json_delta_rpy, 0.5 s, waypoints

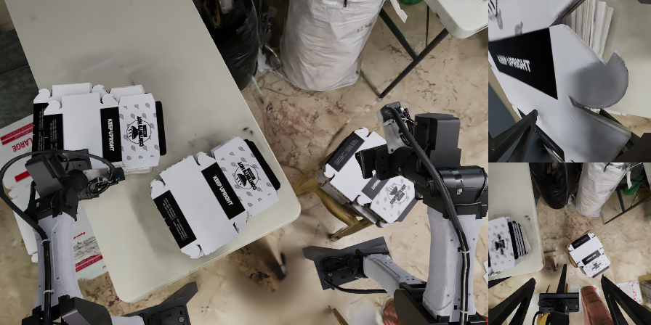R 266 -357 306, 48 -1 -88, -1 -100 1, 92. L 469 346 136, 54 -6 -84, -82 17 -55, 90. Camera 165 -19 1028, 22 -5 -97, -28 -96 -1

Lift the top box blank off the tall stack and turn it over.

{"right": {"position": {"x": 0.1, "y": 0.0, "z": 0.1}}, "left": {"position": {"x": -19.3, "y": -18.9, "z": -14.5}, "rotation": {"roll": 0.0, "pitch": 1.4, "yaw": 1.9}}}
